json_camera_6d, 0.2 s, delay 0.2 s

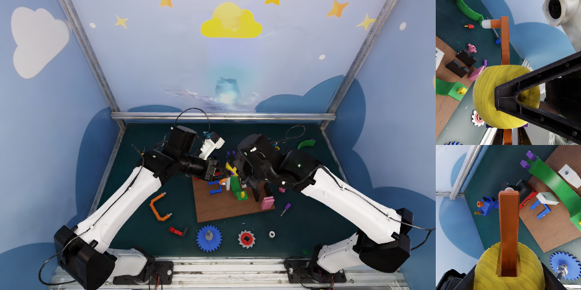R 59 70 684, -42 3 91, 63 73 26, 56. L 26 93 672, 87 28 41, 43 -1 -90, 13. Camera 879, 2 -64 -77
{"right": {"position": [0.059, 0.070, 0.684], "rotation": [0.655, -0.682, 0.323, 0.630, 0.730, 0.265], "gripper": 0.056}, "left": {"position": [0.026, 0.093, 0.672], "rotation": [0.244, -0.961, 0.129, 0.429, -0.013, -0.903], "gripper": 0.013}}

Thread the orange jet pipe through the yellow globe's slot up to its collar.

{"right": {"position": [0.056, 0.073, 0.682], "rotation": [0.640, -0.685, 0.347, 0.630, 0.727, 0.272], "gripper": 0.043}, "left": {"position": [0.030, 0.079, 0.675], "rotation": [0.222, -0.971, 0.093, 0.433, 0.012, -0.901], "gripper": 0.013}}
